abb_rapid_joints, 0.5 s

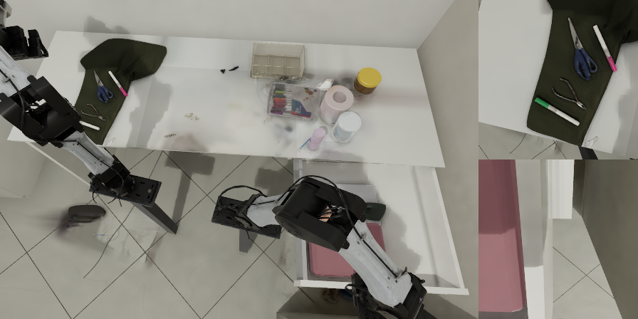R joints -115 110 76 -54 -3 -37, -139 -528 50, 4 -6 -100, -98 -22 -3, 0. L joints 59 88 109 -90 15 32, 195 439 319, 40 18 -90, 41 -91 0, 95. Camera -199 -221 877, 40 10 -91, 24 -97 0
T_ROB_R: MoveAbsJ [-114.6,109.9,76.1,-54.3,-3.3,-37.3], vmax, fine, tool0;
T_ROB_R: g_MoveTo 0.0;
T_ROB_L: MoveAbsJ [59.0,88.1,109.2,-89.5,14.8,31.6], vmax, fine, tool0;
T_ROB_L: g_MoveTo 94.6;

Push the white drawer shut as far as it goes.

T_ROB_R: MoveAbsJ [-115.3,118.8,70.7,-39.2,-2.7,-35.6], vmax, fine, tool0;
